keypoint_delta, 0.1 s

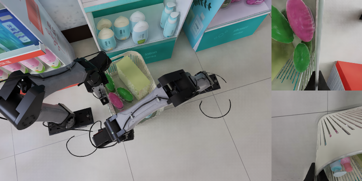R -38 834 39, 11 99 4, -18 -2 98, 5. L -179 837 246, 2 100 2, -89 3 -45, 4. Camera 854, 0 97 26, 100 0 0

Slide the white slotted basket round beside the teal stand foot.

R517495495498501511494500498 L499501480504499498495500496
